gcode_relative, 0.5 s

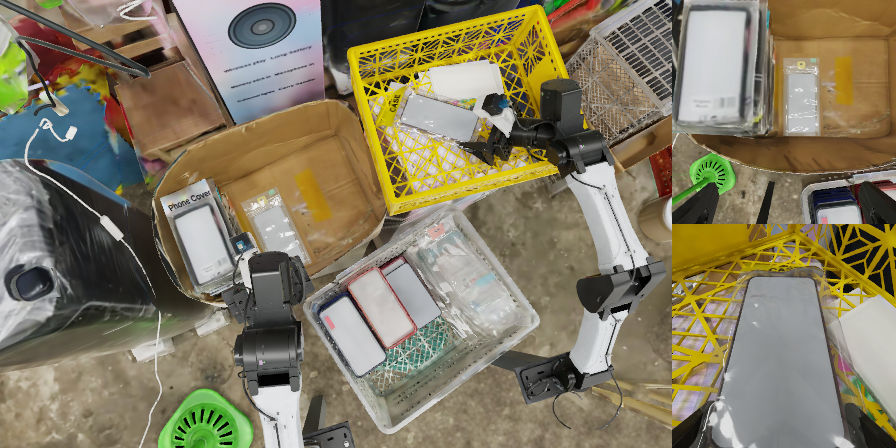R 570 -209 926, 52 65 -55, 79 -62 1, 83. L 382 267 1010, 50 10 -86, 17 -99 -1, 93. Camera 279 167 1857, 18 -5 -98, -28 -96 0

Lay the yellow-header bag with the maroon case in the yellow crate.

T1 G91 G1 X0.9 Y0.7 Z1.9 A0.0 B0.0 C0.0 S72.3
T2 G91 G1 X0.0 Y0.0 Z0.0 A0.0 B0.0 C0.0 S94.6
